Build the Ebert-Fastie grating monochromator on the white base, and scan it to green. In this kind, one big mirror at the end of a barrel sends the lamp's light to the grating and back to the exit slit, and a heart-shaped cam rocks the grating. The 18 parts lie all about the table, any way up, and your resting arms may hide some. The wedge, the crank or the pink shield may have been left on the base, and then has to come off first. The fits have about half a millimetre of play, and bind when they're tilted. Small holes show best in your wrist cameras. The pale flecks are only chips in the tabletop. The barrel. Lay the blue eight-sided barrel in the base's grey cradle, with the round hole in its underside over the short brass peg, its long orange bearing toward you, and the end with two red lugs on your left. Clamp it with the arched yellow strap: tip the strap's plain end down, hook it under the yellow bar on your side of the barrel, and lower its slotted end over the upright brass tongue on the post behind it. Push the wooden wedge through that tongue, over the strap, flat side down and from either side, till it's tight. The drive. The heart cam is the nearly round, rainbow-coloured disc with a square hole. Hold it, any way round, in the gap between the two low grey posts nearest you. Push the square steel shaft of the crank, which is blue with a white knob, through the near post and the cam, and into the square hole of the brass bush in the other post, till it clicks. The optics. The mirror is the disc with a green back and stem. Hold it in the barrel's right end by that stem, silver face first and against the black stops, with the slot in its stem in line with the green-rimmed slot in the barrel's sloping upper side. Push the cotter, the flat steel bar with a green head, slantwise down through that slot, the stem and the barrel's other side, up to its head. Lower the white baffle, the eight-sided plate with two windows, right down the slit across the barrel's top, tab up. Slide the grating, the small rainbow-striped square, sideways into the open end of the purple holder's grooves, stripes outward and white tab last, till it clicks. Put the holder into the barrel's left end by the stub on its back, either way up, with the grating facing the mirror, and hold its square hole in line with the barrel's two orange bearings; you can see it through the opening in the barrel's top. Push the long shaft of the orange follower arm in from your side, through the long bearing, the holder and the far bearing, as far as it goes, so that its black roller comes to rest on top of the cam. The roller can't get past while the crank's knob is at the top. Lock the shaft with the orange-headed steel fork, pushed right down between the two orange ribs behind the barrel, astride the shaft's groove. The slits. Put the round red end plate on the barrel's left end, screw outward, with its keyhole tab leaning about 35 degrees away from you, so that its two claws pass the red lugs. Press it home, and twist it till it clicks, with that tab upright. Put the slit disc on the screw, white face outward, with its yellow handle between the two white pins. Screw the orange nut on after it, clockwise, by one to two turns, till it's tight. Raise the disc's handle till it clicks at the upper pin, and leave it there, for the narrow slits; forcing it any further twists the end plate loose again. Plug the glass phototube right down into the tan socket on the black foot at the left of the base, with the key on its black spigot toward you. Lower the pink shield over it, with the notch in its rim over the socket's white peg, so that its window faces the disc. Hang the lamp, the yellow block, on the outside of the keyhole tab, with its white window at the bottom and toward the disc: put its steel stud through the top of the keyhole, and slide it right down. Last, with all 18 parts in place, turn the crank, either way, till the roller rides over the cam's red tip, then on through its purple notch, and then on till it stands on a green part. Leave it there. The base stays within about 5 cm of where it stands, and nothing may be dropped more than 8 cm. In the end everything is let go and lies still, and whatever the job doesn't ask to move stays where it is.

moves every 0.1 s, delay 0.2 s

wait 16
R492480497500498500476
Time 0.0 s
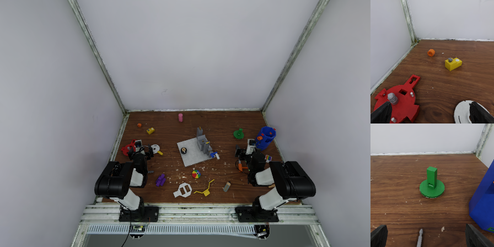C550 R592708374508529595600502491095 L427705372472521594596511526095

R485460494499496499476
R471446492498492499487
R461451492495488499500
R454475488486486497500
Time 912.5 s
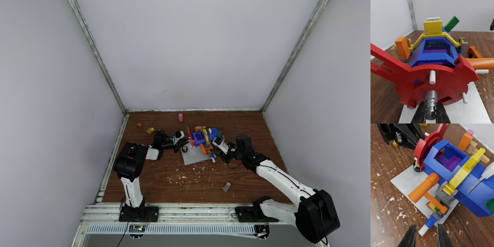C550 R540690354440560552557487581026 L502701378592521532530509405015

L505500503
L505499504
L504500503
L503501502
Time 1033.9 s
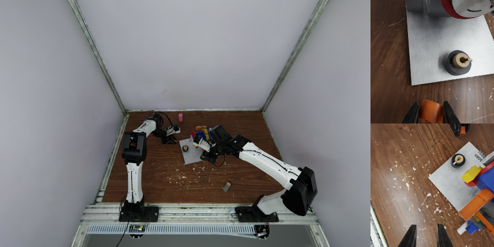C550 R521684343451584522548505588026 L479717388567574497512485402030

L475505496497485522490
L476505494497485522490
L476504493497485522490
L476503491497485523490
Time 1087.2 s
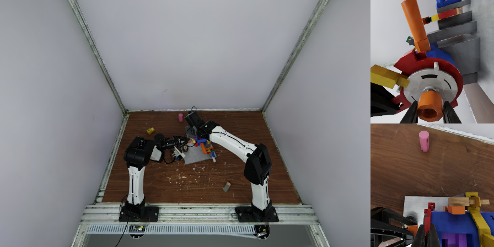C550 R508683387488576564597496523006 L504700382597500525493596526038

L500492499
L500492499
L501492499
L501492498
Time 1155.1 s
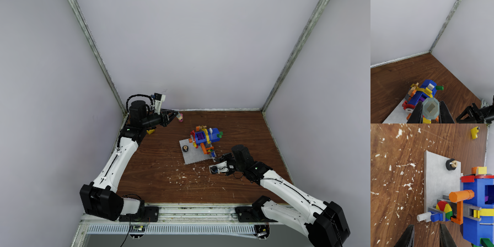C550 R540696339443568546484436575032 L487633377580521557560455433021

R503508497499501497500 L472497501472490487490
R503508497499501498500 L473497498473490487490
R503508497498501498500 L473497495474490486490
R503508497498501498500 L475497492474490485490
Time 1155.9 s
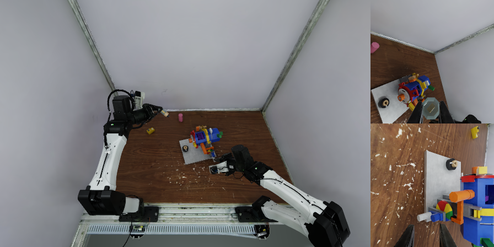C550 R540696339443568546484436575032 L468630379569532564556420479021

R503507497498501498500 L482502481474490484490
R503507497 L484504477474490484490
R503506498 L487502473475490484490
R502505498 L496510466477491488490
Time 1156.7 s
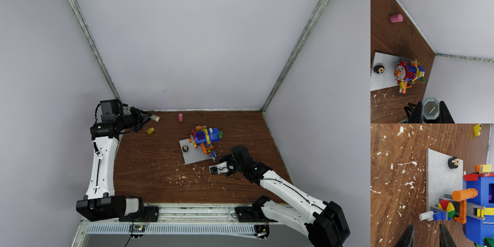C550 R541697339444569546484437576032 L459633369563545564536411527021

R501502499 L517534489498506511490
R500502499 L516529495506508515490
R500502499 L515523501512509518490
R500502499 L519524503516512520490
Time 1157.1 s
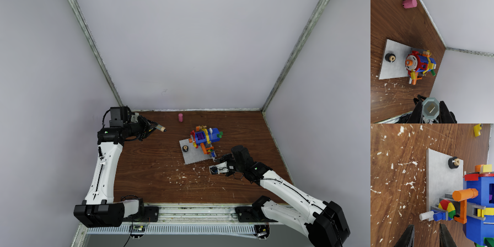C550 R541697339444569546483437576032 L465644364562554557544416532021

R500502499 L519523506518513521490
R500502499 L517521510520512521490
R501502499 L517519511521512520490
L518516512522512520490
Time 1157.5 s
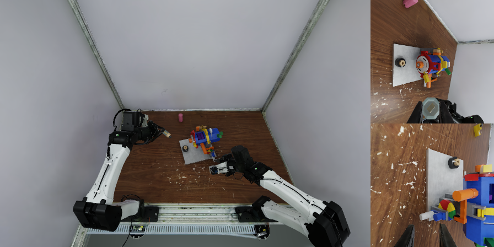C550 R541697339444569546483437576032 L472655364559560554562424518021

L519515513523512520490
L520514514523512520490
L520516514523512520490
L520517515523511520490
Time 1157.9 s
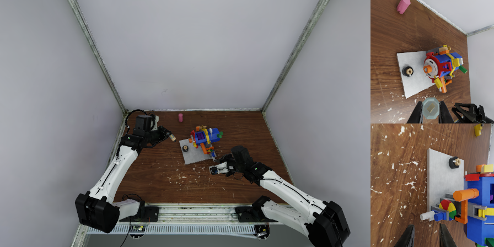C550 R541697339444569545483437576032 L479663365555562557577436496021

L521520516522511520490
L522520516523510519490
L522519516523510519490
L521518514523509518490
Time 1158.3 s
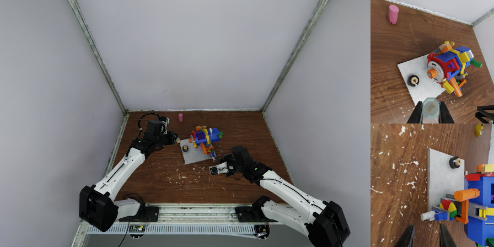C550 R541698339444570545483437576032 L487672367551561560585454474021

L521516514523508517490
L518514512522507515490
L516513511520505513490
L512512510518504511490
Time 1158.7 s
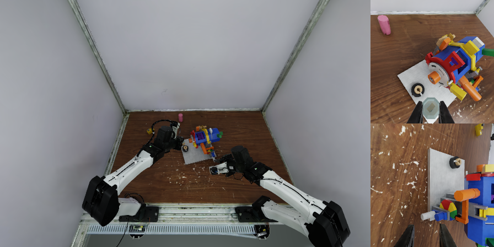C550 R541698339444570545483437576032 L494681369548559565587475458021

L511512509516503510490
L508515507513502508490
L505515506511502506490
L503512505509501504490
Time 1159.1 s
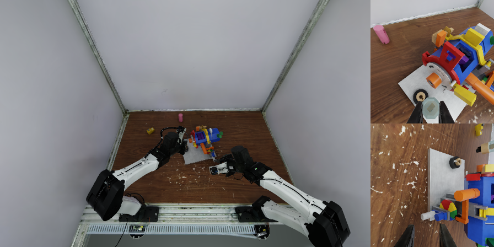C550 R541698339444570545483437576032 L498688370545555570587492451021

L502509505507500502490
L503506505506500500490
L502506504504500500490
L501507503503500500490
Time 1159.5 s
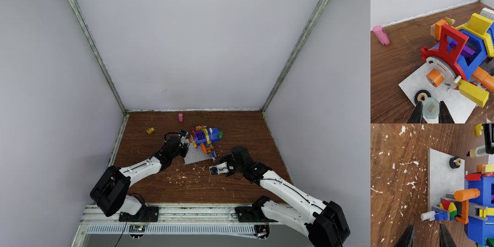C550 R541698339444570545483437576032 L499694370544553573586499449021

L501506503
L501507502
L501508502
L501507502
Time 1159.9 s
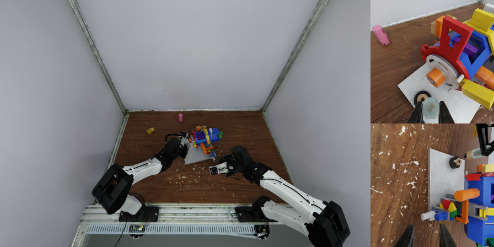C550 R541698339444570545483437576032 L499697370544551574586499450021

L501504502
hold
hold
hold
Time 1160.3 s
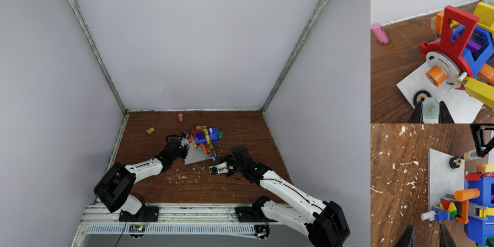C550 R541698339444570545483437576032 L499699370544551574586499450021

hold
hold
hold
hold
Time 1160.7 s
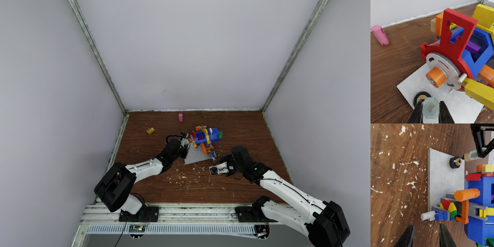C550 R541698339444570545483437576032 L499699371544550575586500449021

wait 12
R501485502501502503508 L496497503499498501490
R502470505502504507508 L492494506499496502490
R502455507503506511505 L488491508498494503490
R500456508504505511500 L490490508499494502490
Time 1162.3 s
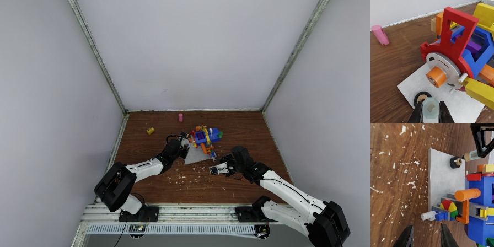C550 R542698338445570545483438576036 L499699371543550575586501450021

R498453508504505514500 L486487513499492502490
R498454508502506515500 L480488518498489503490
R498449510502507517500 L476488521497486503490
R497441510504507519500 L472490523497483503490
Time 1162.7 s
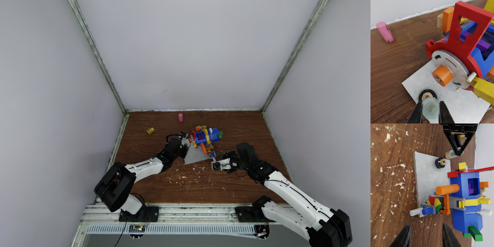C550 R542688341441563551493434575039 L497699372538553576588503453021

R498440509505506520500 L468495523496482504490
R498441509505506520500 L466499523495481505490
R498439509506506521500 L464496523495480505490
R497436508507505521500 L464493523496480504490
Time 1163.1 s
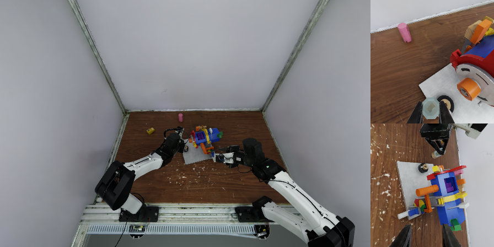C550 R543675344437553557509433573039 L490696379525555579594506466021

R499434508507505522500 L463492522496480503490
R499432507508504522500 L463489522497479501490
R499431506509503522500 L464487521498479499490
R499431504509503522500 L465484520499479498490
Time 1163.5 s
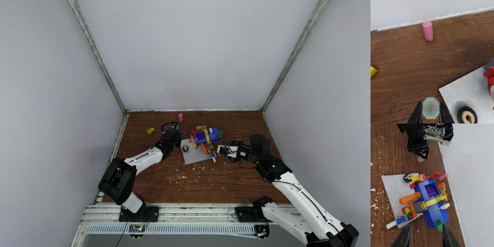C550 R543662347433541562525433570039 L481695386509558581598509483021

R499444502508502517500 L474487513499485498490
R494438506509501519500 L480477514502486492490
R489430510510501522500 L484467516505487487490
R482440517509501518500 L494456516508491482490
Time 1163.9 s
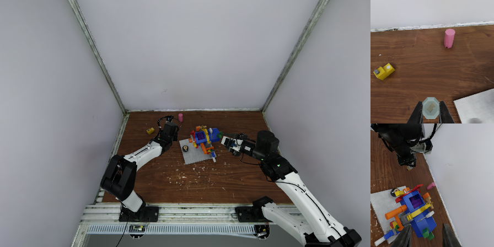C550 R543649350430527567538435566039 L474691392496558581600507499021

R477455521508501513500 L503450513511495479490
R481474517505501508500 L507460506508499482490
R491480511504502506500 L515454502510503481490
R500477505505503506500 L520445501513506480490
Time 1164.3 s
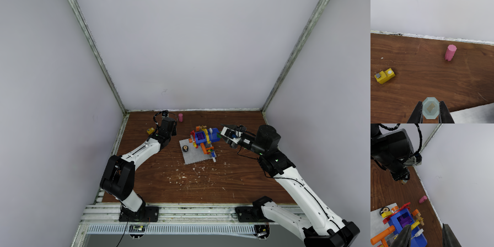C550 R537638354427515567545437563039 L473683396497554584600494507021

R502472499507503506500 L519445501513506482490
R502473499506502505500 L522441498514508481490
R502475498506502505500 L527441495514510481490
R501475498506502505500 L526446494513510483490
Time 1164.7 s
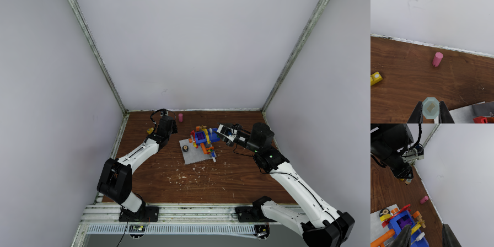C550 R535639357428516567546439564039 L477676396507548587598480503021

R501476498506502505500 L528444490514512482490
R501476498506501505500 L528444488514513482490
R501476497505501504500 L525448487512512484490
R501477497505501504500 L527450483512514485490
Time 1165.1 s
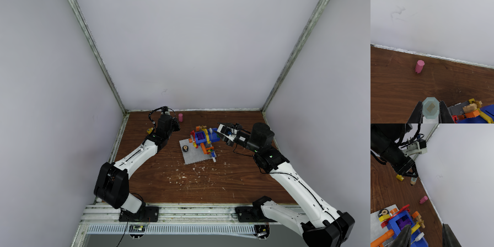C550 R535639357428515568547438564039 L484666395522538590594467491021

R501477498505501504500 L528452479512515485490
R501478498505501504500 L525456479511514486490
R501478498505501504500 L525455476511515486490
R501478498505502504500 L525454474512516486490
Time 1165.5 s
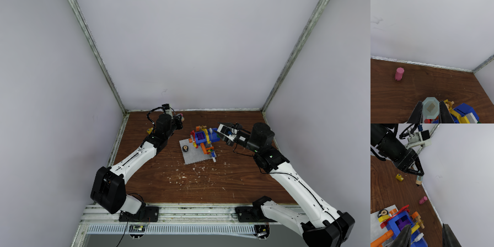C550 R535639357428515568547438563039 L492655391536526590588458477021

R502478498505502504500 L523457475511515487490
R501478498505501504500 L524456471512517488490
R501478497505501504500 L525456469512518488490
R501478497505501504500 L522459469511516489490
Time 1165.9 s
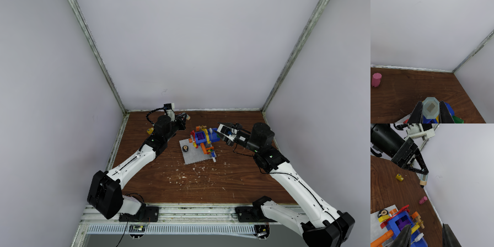C550 R535639357428515568547438563039 L499647386550514586579452462021

R501478498505501504500 L523458466512517488490
R501478498505501504500 L523458464513518488490
R501478498505501504500 L520462466512516489490
R502478498505502504500 L521464466512516490490
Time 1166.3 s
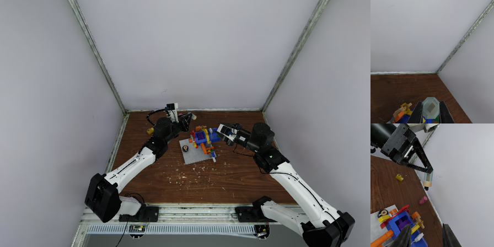C550 R535639357428515568547438563039 L506639378563503578568449447021

R502478498505502504500 L519466468511515490490
R501480497505501504500 L518469470511515491490
R501482497504501504500 L513472474509512492490
R501483498504501503500 L512478479508510493490
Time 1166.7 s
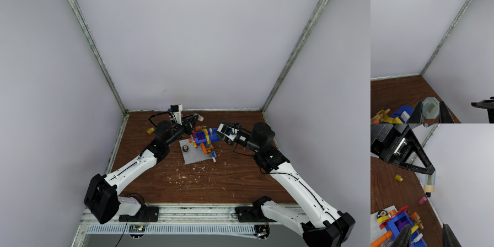C550 R535637357428514568547438563039 L514634371573492568556450434021

R501484498504501503500 L512484484506508495490
R500484498504501503500 L512489487505507496490
R500484498504501503500 L511493491504506497490
R500484498504501503500 L510495493503505497490
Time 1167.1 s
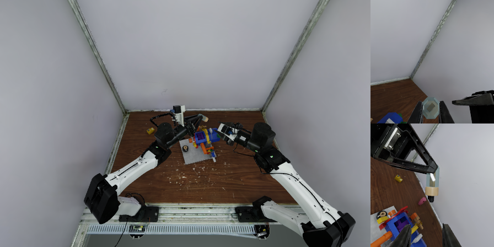C550 R535637357428514568548438563039 L518630366577484561548452427021

R501484498504501503500 L510496494503505497490
R501484498504501503500 L510495493503505497490
R501485498504500503500 L508496493502504498490
R501487498503500502500 L505496494502504498490
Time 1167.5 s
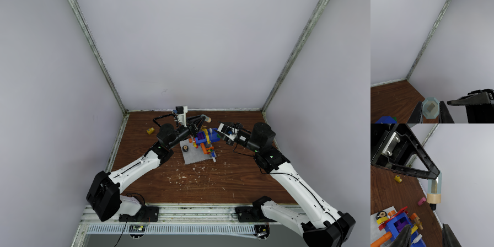C550 R535637357428513568548438562039 L521630365579481558545453424021

R501488498503500502500 L502495495502503498490
R501488498502501502500 L501495496501502498490
R501490499502501502500 L501496497
R501490498 L501497497
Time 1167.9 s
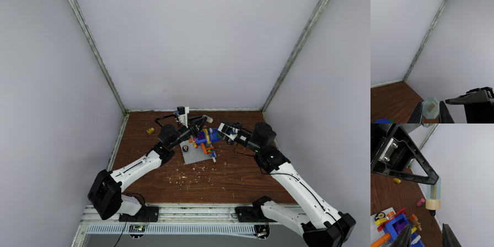C550 R535636357428512569548438561039 L523629364580479557543453423021

R501491498 L501497497
R500491498 L501497497
R500491498 L501497497
R500491498 L501497497
R501491499 L501497497
R501491499 L501498497
R501491499 L500498498
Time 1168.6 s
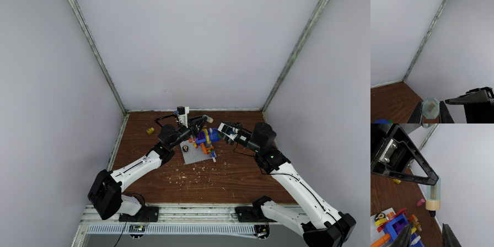C550 R535635357428512569549438561039 L523629364580479556542453423021

R501492499 L500498498
R501492499 L500498499
R501493499
R501493499 L500498499
R501494499 L500498499
R501495499 L500498499
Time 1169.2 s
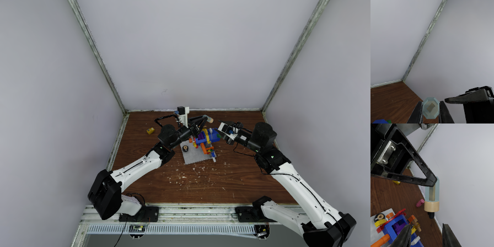C550 R535635357428511569549438561039 L523629364580479556542453422021

R500495499
R500495500
R500496500
R500496500
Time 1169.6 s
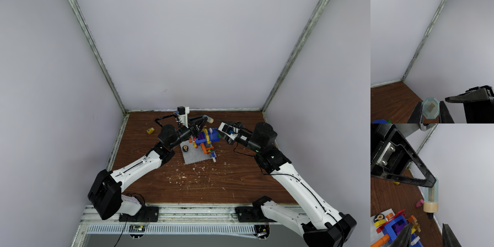C550 R535634357428511569549438561039 L523629364580479555541453422021

R500496500
R500496500
R500496500
R500496500
R500496500
R500497500
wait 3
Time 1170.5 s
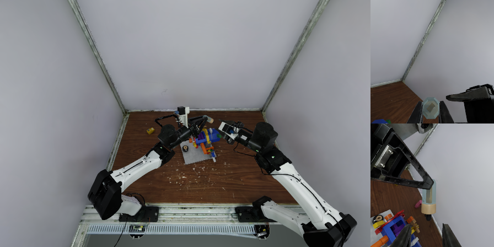C550 R535633357429510569550438560039 L523629364580479555541453422021

hold
R496501503
R492501507
R489502511
R488504515500500500500
R492505512
R494504510
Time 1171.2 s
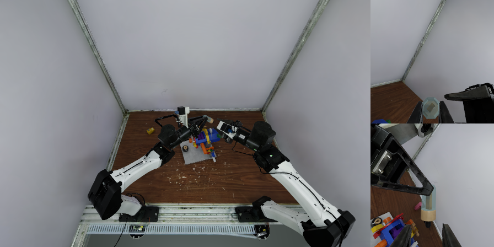C550 R533633358428509569550437560039 L523629364580479555541453422021

R494501509
R492502509
R492503510
R493504508
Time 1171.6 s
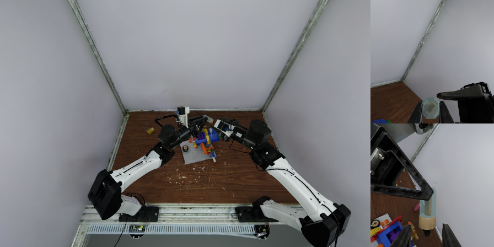C550 R531633361428508569550437560039 L523629364580479555541453422021

R494504508
R494503508
R494503508
R496504507
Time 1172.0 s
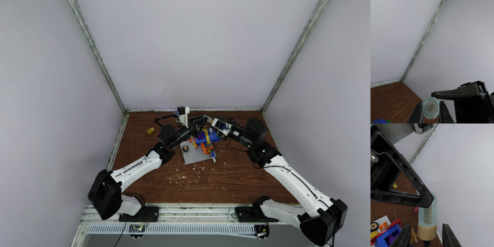C550 R529633363428508569550437560039 L523629364580479555541453422021

R498504504
R499503503
R499504503
R499504503
